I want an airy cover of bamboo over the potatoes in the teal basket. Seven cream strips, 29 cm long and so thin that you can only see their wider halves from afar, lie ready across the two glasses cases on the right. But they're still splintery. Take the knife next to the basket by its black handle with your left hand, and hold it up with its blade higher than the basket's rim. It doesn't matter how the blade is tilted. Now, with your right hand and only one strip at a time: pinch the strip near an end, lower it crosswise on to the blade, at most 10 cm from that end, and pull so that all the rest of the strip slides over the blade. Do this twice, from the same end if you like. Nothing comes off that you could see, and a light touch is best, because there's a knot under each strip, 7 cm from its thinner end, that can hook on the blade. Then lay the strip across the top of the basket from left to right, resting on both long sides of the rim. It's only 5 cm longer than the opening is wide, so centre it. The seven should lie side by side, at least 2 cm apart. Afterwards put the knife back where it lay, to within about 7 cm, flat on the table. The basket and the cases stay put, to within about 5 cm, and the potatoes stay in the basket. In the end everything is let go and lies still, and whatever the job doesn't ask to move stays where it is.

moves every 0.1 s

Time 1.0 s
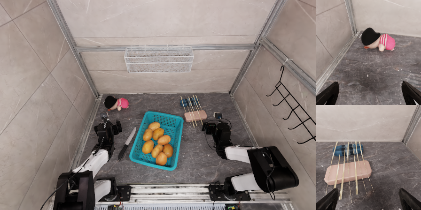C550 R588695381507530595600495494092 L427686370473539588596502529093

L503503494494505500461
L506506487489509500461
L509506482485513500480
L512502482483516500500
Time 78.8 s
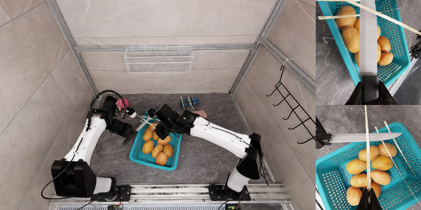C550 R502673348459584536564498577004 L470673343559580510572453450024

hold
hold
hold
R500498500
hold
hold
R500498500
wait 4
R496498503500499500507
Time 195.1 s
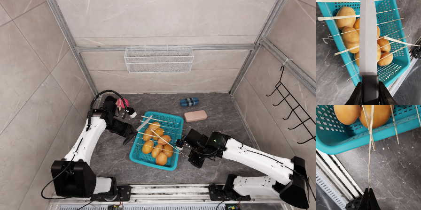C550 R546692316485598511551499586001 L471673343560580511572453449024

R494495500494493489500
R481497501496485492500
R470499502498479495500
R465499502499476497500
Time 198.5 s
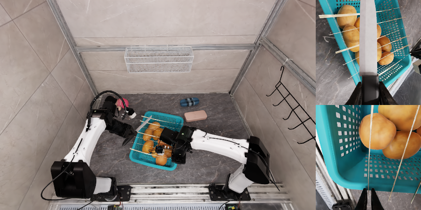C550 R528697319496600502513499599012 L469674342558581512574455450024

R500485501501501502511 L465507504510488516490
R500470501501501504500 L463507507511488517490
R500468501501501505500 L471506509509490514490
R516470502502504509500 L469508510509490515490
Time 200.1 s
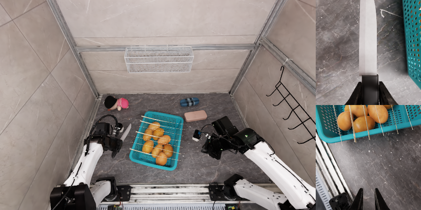C550 R560680325460589521543498590018 L446702339518591536595494469024

R505500498502497506500 L497533518507500502490
R496503496500495503500 L497531518507501502490
R497504497500497502500 L497521519507500502490
R499504498 L497516519508500502490
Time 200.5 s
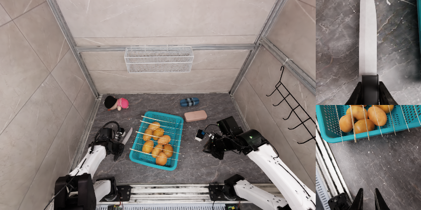C550 R561679325457588521540498592018 L446713339518591536595494468024

R499504498 L497513518508500502490
R499503500 L497514515506500502490
R500502501 L497512513505500502490
R500500502 L497506513505500502490
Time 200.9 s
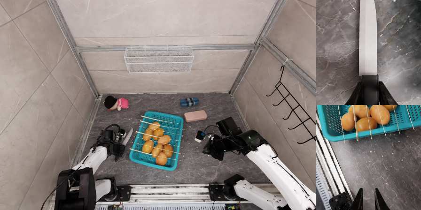C550 R560680324457588519539500592018 L446718341517591538595495469024

R499500502 L497504512505500502490
R499499503 L497505511504500502490
R500499502 L497508509503501502490
L498510508
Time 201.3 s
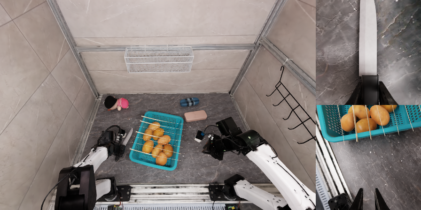C550 R560680324456588519539499592018 L446719341517590540595496468024

L498510508503500501490
L498506509503500501490
L498503509503500501490
L498502507
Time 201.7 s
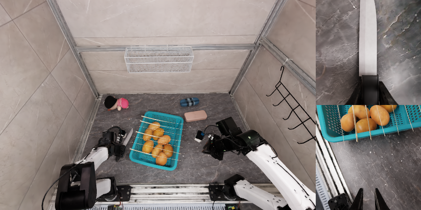C550 R560680324456588520539499592018 L446721342517590540595496468024

L498501506
L498501506
L498501506
L499501505
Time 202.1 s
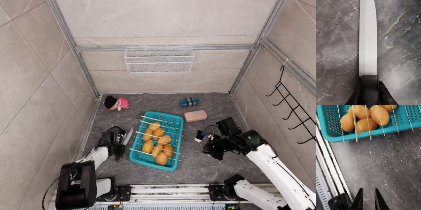C550 R560680324456588520539499592018 L446721343517590541595497468024

L499500503
hold
hold
L499500501500500501526
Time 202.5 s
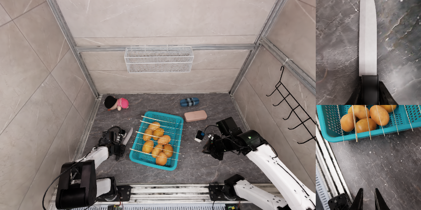C550 R560680324456588520539499592018 L445721343517589542595497468025

L500500501500500501526
L500500501500500501521
hold
L501485499
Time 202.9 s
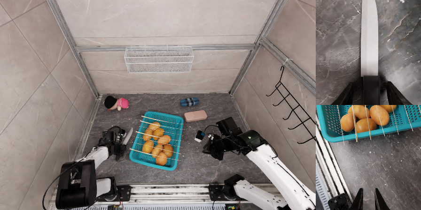C550 R560680324456588520539499592018 L445721344516589542595498468048

L501470499
L497454503
L494446506
L489449504
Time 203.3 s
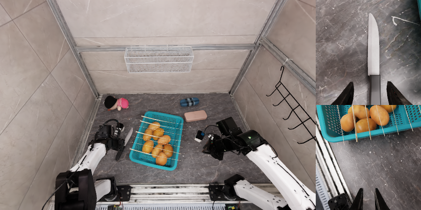C550 R560680324456588520539499592018 L443707348514588546595501469048

L485453502495501499500
L485454502495502498500
L487454503494503497500
L495472498494503497500
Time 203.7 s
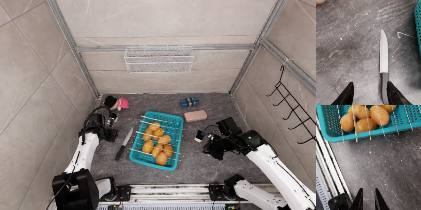C550 R560680324456588520539499592018 L436691354512587547595503470048

L502488492494503496500
L507502487494503496500
L506503490495502496500
L505500494497502497500
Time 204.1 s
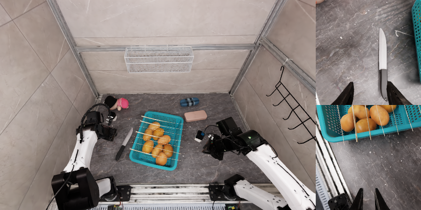C550 R560680324456588520539499592018 L436689352514589543595500469048

L505500495498501497500
L504498497
L502497499
L501497501
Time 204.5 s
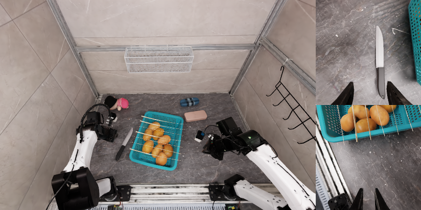C550 R560680324456588520539499592018 L437690351516590541595497468048

L500497502
L499497502
L499498501
hold
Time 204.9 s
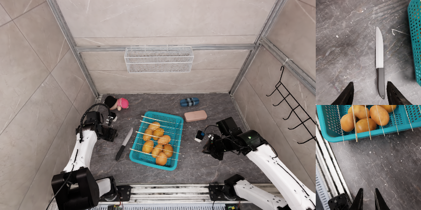C550 R560680324456588520539499592018 L437689351517589542595497468048

hold
hold
hold
hold
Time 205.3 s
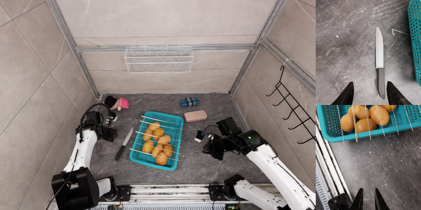C550 R560680324456588520539499592018 L437689351517589542595497468048

hold
hold
hold
hold
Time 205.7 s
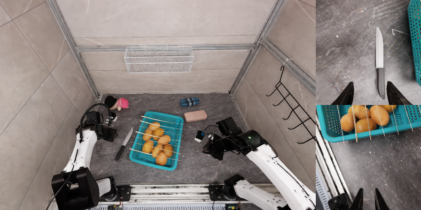C550 R560680324456588520539499592018 L437689351517589542595497468048

hold
hold
hold
hold
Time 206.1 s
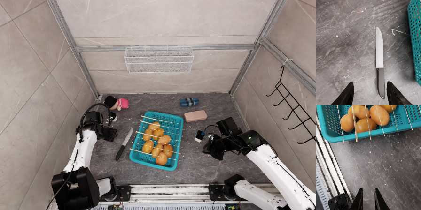C550 R560680324456588520539499592018 L437689351517589542595497468048

done
